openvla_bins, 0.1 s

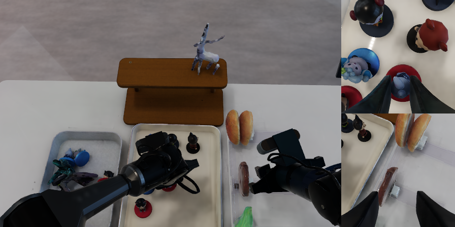R 210 115 716, -18 -1 98, 93 -32 17, 38. L -12 159 847, -4 30 95, 94 -30 13, 18. Camera 866, -4 -53 -85

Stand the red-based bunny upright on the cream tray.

128 128 128 128 128 128 99 128 129 130 128 128 128 0
